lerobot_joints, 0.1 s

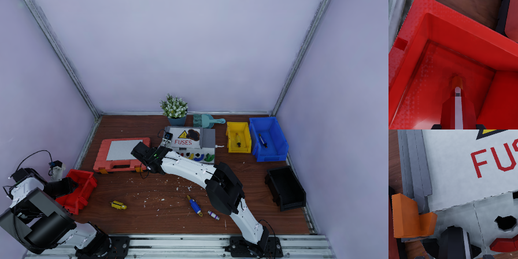R joints 60 125 110 -50 40 71, 348 73 143, 71 -6 -70, -27 -94 -20, 44. L joints 54 82 50 -44 25 34, 219 488 81, 48 -7 -88, 25 -95 21, 26. Camera -117 -69 877, 64 1 -77, 0 -100 -1
{"right_j1.pos": 59.8, "right_j2.pos": 124.6, "right_j3.pos": 109.7, "right_j4.pos": -50.3, "right_j5.pos": 40.2, "right_j6.pos": 70.5, "right_grip.pos": 49, "left_j1.pos": 54.2, "left_j2.pos": 81.8, "left_j3.pos": 49.8, "left_j4.pos": -44.1, "left_j5.pos": 24.6, "left_j6.pos": 34.2, "left_grip.pos": 28}

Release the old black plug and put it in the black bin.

{"right_j1.pos": 59.5, "right_j2.pos": 125.2, "right_j3.pos": 108.7, "right_j4.pos": -48.9, "right_j5.pos": 39.1, "right_j6.pos": 69.3, "right_grip.pos": 48, "left_j1.pos": 54.2, "left_j2.pos": 81.8, "left_j3.pos": 49.8, "left_j4.pos": -44.2, "left_j5.pos": 24.6, "left_j6.pos": 34.2, "left_grip.pos": 15}
